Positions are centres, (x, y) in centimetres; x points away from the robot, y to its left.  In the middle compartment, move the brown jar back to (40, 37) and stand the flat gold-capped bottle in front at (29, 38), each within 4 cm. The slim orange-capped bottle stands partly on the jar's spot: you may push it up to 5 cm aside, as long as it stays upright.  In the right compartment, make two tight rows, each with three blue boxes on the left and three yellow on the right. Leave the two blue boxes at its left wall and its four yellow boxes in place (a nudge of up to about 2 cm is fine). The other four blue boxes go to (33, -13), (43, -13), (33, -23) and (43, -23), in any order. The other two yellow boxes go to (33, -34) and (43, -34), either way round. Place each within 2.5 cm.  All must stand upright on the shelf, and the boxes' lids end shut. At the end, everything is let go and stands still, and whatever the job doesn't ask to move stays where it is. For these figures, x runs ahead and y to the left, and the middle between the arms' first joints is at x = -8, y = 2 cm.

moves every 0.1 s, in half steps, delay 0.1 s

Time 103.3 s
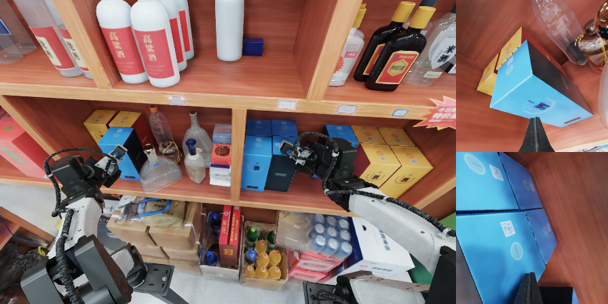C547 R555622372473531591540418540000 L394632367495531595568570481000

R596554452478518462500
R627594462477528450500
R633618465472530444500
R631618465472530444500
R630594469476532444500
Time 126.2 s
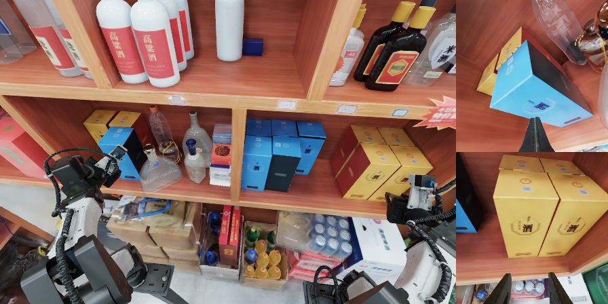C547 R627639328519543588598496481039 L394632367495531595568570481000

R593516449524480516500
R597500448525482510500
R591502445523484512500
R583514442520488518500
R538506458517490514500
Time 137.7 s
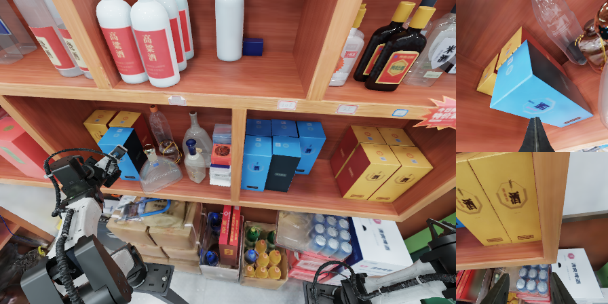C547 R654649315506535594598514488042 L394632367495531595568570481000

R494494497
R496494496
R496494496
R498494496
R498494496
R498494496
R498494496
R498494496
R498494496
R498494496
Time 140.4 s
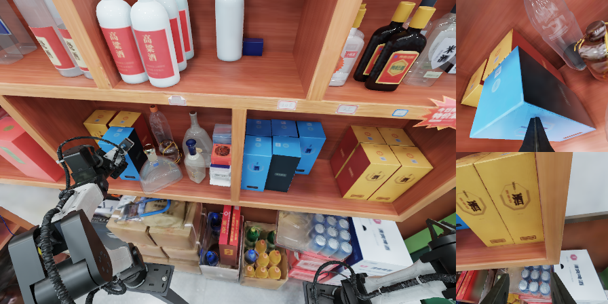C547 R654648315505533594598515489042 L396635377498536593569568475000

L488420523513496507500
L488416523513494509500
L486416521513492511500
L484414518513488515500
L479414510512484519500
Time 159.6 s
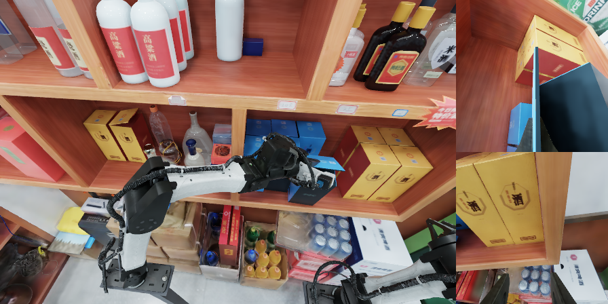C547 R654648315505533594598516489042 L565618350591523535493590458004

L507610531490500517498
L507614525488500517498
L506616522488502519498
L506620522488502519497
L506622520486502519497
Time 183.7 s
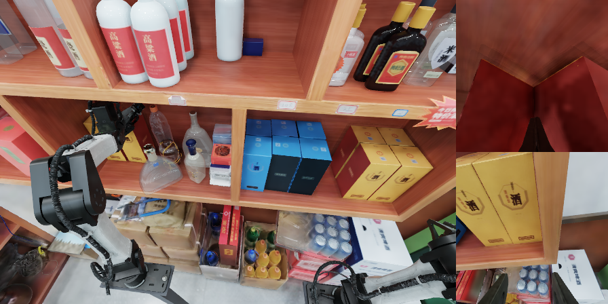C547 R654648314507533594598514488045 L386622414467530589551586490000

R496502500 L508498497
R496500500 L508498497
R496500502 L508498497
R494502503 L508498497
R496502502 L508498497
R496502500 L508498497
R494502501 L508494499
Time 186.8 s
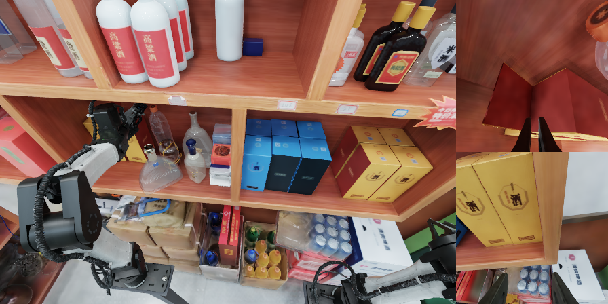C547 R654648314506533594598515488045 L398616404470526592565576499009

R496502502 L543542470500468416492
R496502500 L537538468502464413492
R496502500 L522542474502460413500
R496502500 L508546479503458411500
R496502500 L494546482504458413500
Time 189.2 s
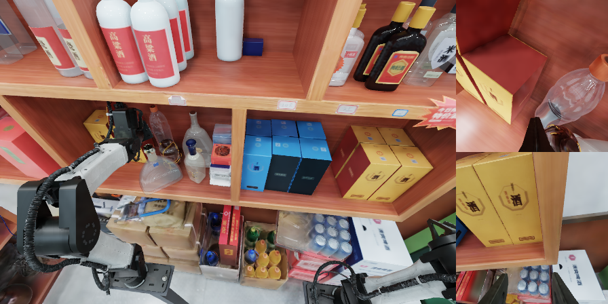C547 R654648314506533594598515488045 L408627399471546584590482541000

L492516503492496497500
L492514501494496499500
L492512501494498499500
L492512501494498499500
L494512501494498499500
L496512500494498499500
L494512501494498499500
L492512501494498499500
L494512501494498499500
L464498502503512506500
L436486502513528515500
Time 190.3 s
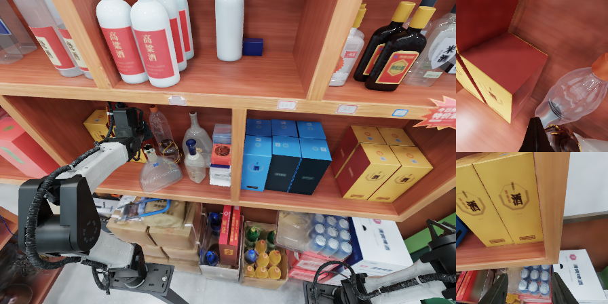C547 R654648314506533594598515488045 L407628399472547584590482540000

L412472505524540520500
L416460506533550525500
L435438512541558526500
L445434515545562528500
L445446517543564528500
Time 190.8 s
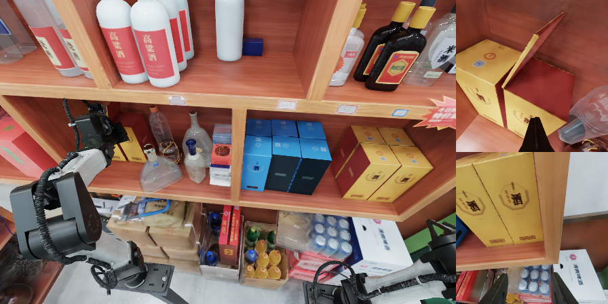C547 R654648314506533594598515488045 L385621398484529594597487521000

L443456516543564526500
L457452528540558522500
L472438539540552522500
L501442554532540519500
L516458561521528514500
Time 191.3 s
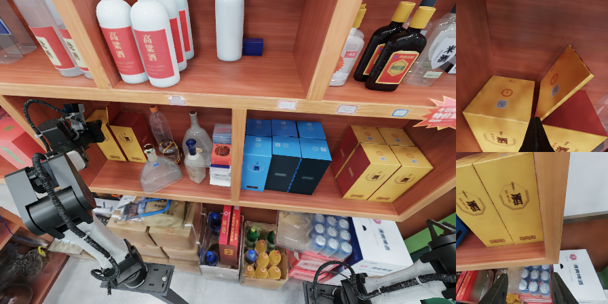C547 R654648314506533594598515488045 L372617404508510599600494493000

L528478558511518509500
L536492559505512506500
L550504539502508504500
L554514523
L553530507
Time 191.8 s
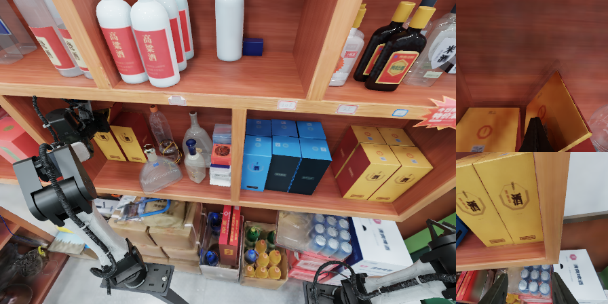C547 R654648314506533594598515488045 L380613413516505599599498484000

L552544497
L540550494488498503500
L529542493485496508500
L522542494477496510500
L521562492469498509500
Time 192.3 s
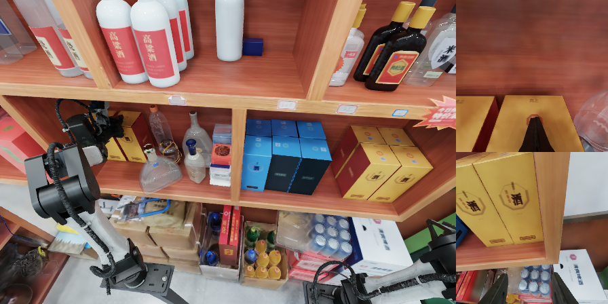C547 R654648314506533594598515488045 L389623414516511598599499484000

L521580490460498506500
L525598492454500502500
L523596492456500498500
L523592490459502494500
L520562482463504492500
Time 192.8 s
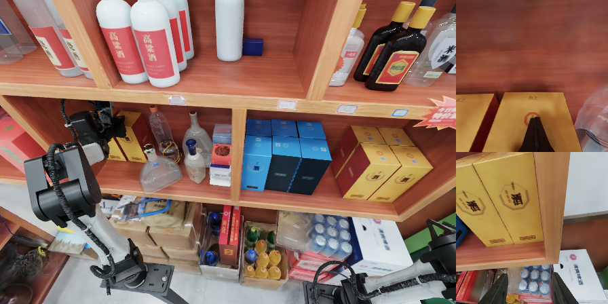C547 R654648314506533594598515488045 L389624414511518598599506488000

L518532476465504489500
L517500466467500487500
L516468460471496487500
L532468457472476485500
L546472455476458482500
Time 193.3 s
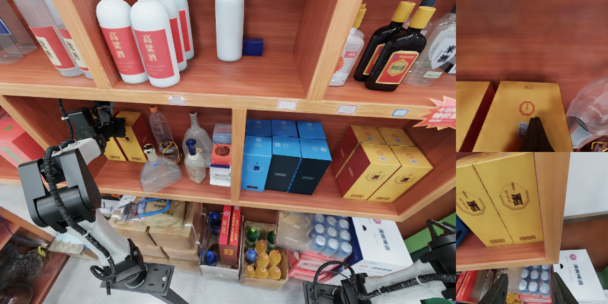C547 R654648314506533594598515488045 L391622410509531595600499490000

L560494454474444476500
L549522451471432471500
L531550449469424467500
L523562444471418467500
L503578451475434474500
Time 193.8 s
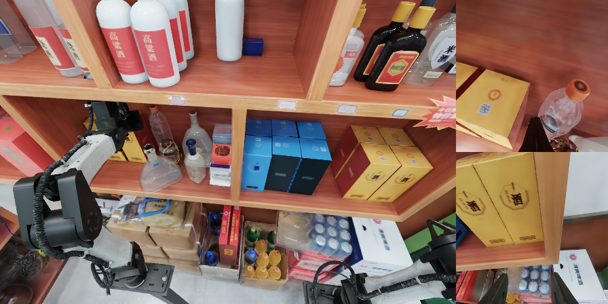C547 R654648314506533594598515488045 L408619405486541590597486521000

L484584459482450484500
L469564467489466491500
L474536478494478497500
L481508490500486498500
L485502493500490500500
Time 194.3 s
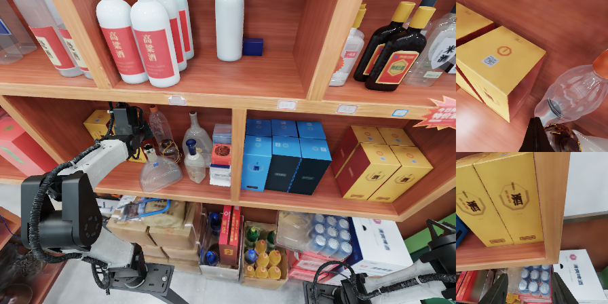C547 R654648314506533594598515488045 L408629400473549583590483540000

L487504493500492500500
L489504493500494500500
L491504495
L491504495
L491504495
L491504495
L491504495
L493504495
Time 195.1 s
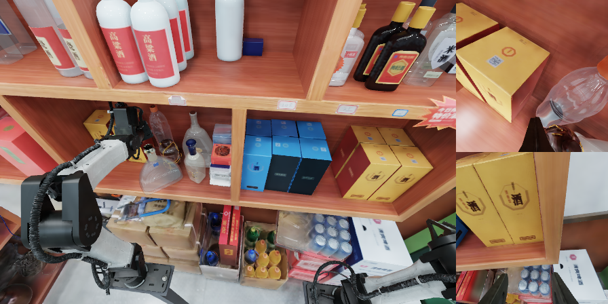C547 R654648314506533594598515488045 L407629400471549582589483541000

L494500497
L496498498
L498496498
L498496498
L498496498
L498496498
L498496498
L498496498
L498496498
L500496498
L500496498
L500494500
L500494500
L500494500
L495502515
L491510529
L488520545
L486530558
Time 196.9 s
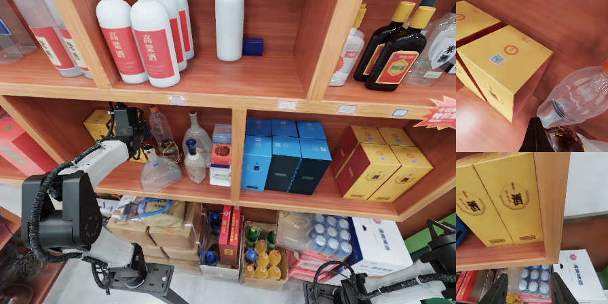C547 R654648314506533594598515488045 L407631401471550582589483542000

L482526562
L480512564
L487498550508504499500
L494490537508504499500
L481490528506506499500
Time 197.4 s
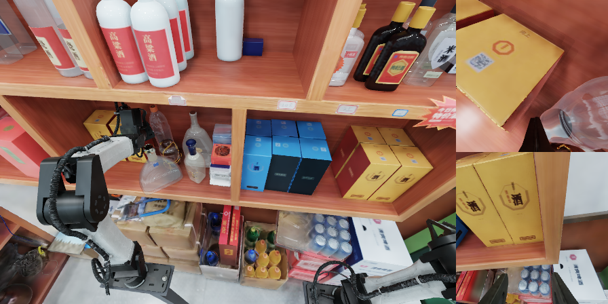C547 R654648314506533594598515488045 L404637408469551581588483544000

L465492528504506500500
L459488528
L466484527502506500500
L474470523504504504500
L476458518507502505500
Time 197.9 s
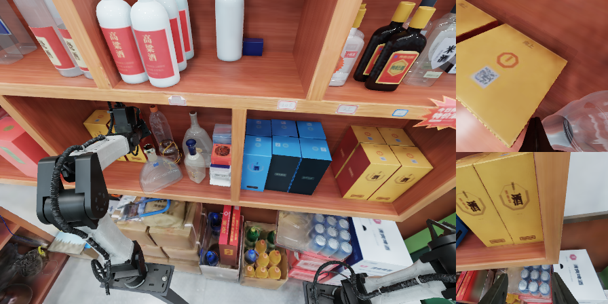C547 R654648314506533594598515488045 L400635410472549582589480542000

L479446516511500509500
L481432512515500511500
L479420510521498512500
L479400510527498513500
L479384510536498515500
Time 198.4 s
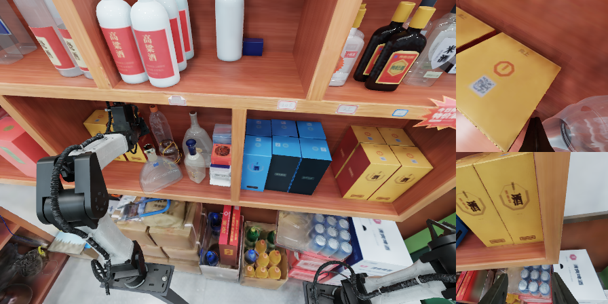C547 R654648314506533594598515488045 L400632411473547584590481540000

L479372510542496516500
L481390508530504535500
L484420506513510553500
L488454503501510552500
L494476503496508543500
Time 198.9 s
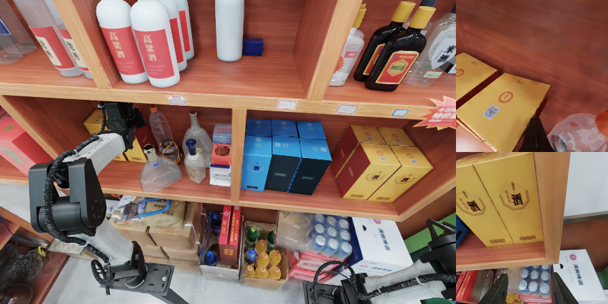C547 R654648314506533594598515488045 L399618412470532590594492534000

L502480500492510545500
L510484499489512553500
L514486495484516564500
L520486494481518572500
L525484493479522574500
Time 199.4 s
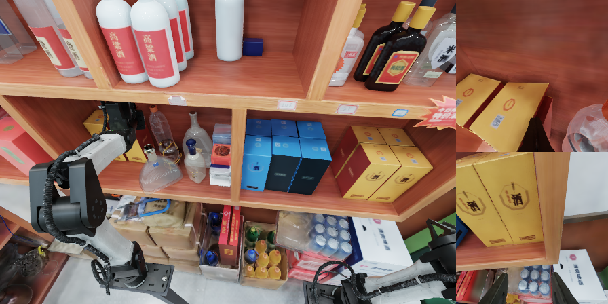C547 R654648314506533594598515488045 L400618412468530590594522526000

L530482495479522574500
L519484492481520568518
L507488489482518562518
L499490488484518558532
L497490488483518554519
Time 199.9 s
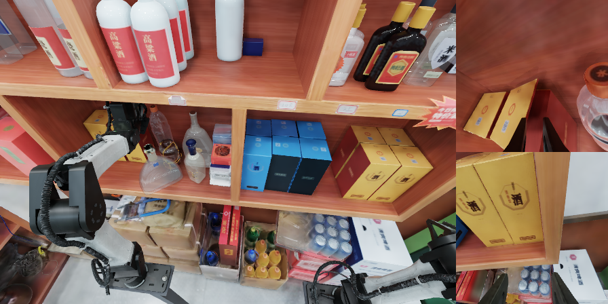C547 R654648314506533594598515488045 L403618410468530590581558510028

L495488488485518552528
L495488488487518552519
L493490487485518552528
L491490489487518550519
L478490500490516539509
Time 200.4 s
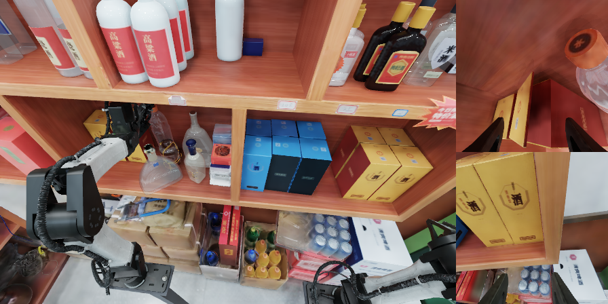C547 R654648314506533594598515488045 L402618408467530589560580496074

L467494509495512529500
L456496522498510518494
L455502533501510512494
L456510542501512506491
L456508548500512504494
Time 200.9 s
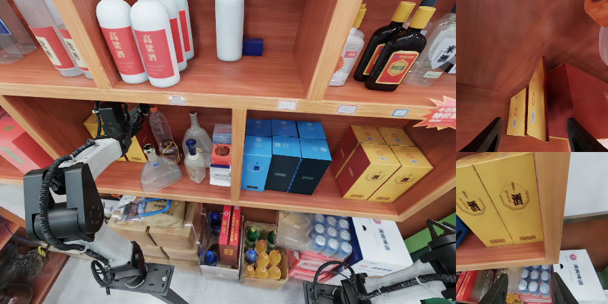C547 R654648314506533594598515488045 L393619408464529589551586492067

L466504545502512504484
L474508539500510502487
L493508531502510502475
L501504526502510502481
L506506522502510502472
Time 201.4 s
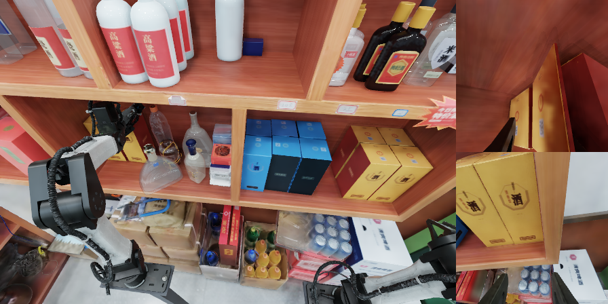C547 R654648314506533594598515488045 L387621412465529589551586492032

L508506519502508502481
L506508518502508502479
L506510518500508502488
L506510518500508502500
L504508518500508502500
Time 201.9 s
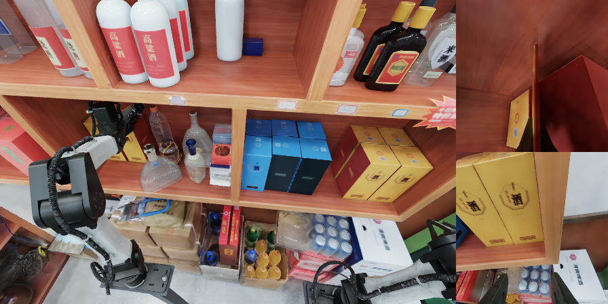C547 R654648314506533594598515488045 L387621412465529589550586492004

L506508518500508502500
L507510513500508502498
L509510511500508502498
L509510511500508502498
L509510511500508502498
L507510511500506500497
L507510511500506500497
L507510511500506500497
L507510511500506500497
L505510512500506500497
L505510512500506500497
L505510512500506500497
L507510511500506500497
L507510511500506500497
L507510511500506500497
L505510512500506500497
L505510512500506500497
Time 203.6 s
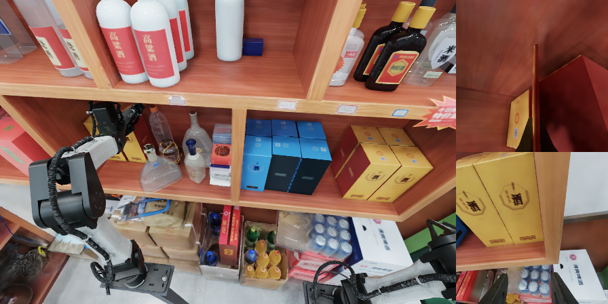C547 R654648314506533594598515488045 L387621412465528589549587492004

L507510509
L507510509
L507510509
L507510509
L507508509
L507510509
L505508508
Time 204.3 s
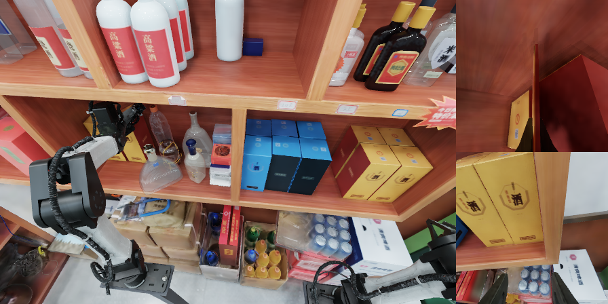C547 R654648314506533594598515488045 L387621413466528590548587491004

L501478506508502501497
L497446506517500506497
L496420484525500508497
L496394462533500511497
L496382440537500510497
L494368422537498510497
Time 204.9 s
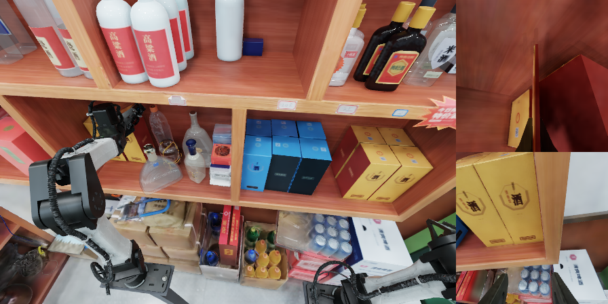C547 R654648314506533594598515488045 L387621410466525591548587494004

L492372435533496511497
L485378431529494511498
L483380425529492513498
L483380409527492513498
L483380405527492513498
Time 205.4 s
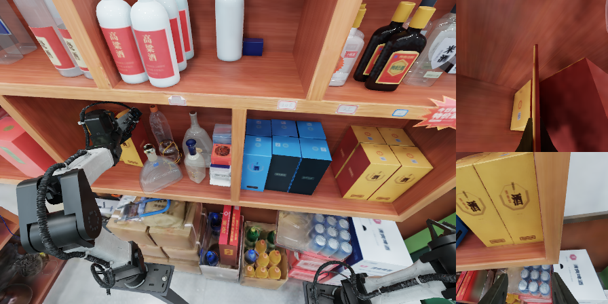C547 R654648314506533594598515488045 L389619401469524592550586494004

L481384428526492516498
L482378437528492515498
L483374445528492517498
L484370443528492517498
L483370447528490519498
